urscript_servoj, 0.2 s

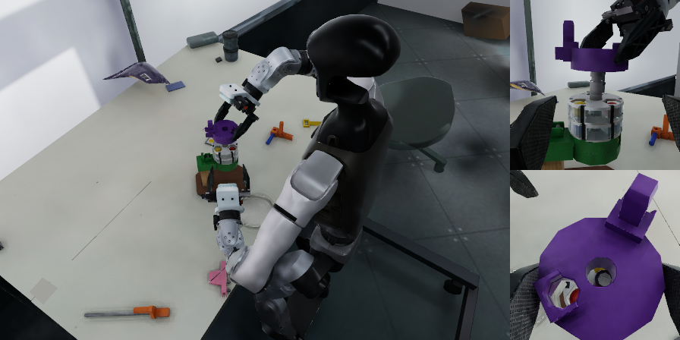R joints -70 -53 43 -15 68 56 19, 294 10 218, 25 74 -62, 95 -31 1, 68. L joints -18 60 -70 8 -59 -72 -23, 227 93 191, 56 -78 29, -81 -58 0, 69. Camera -109 506 825, 34 -54 -77, -84 -53 0
servoj([-1.2184, -0.9172, 0.7459, -0.2692, 1.1859, 0.9826, 0.3390]) # right
rq_move(48) # right
servoj([-0.3086, 1.0499, -1.2302, 0.1347, -1.0289, -1.2605, -0.3937]) # left
rq_move(46) # left

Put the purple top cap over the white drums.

servoj([-1.2027, -0.9158, 0.7526, -0.2760, 1.1763, 0.9739, 0.3251]) # right
rq_move(87) # right
rq_move(43) # left
